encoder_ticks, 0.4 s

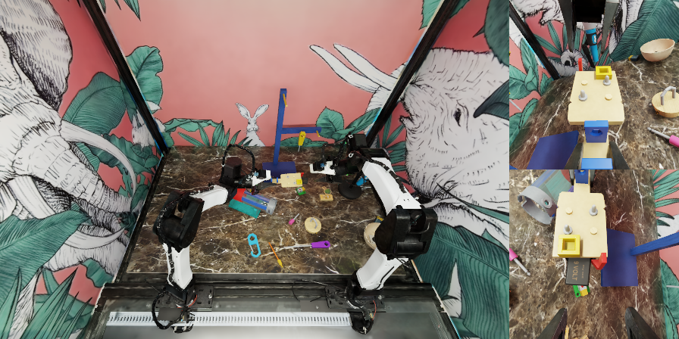R joints 1 101 94 -60 -41 -93, 402 -195 219, 28 64 -71, 91 4 40, 50. L joints -22 111 67 26 57 36, 389 -22 184, 12 -98 -17, -94 -6 -34, 20. Camera -106 52 886, 62 0 -78, 0 -100 0
2058,3200,3117,1362,1587,993,50,1792,3311,2807,2346,2697,2460,20

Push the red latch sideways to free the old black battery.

2022,3241,3102,1319,1446,913,50,1792,3311,2807,2346,2691,2460,0
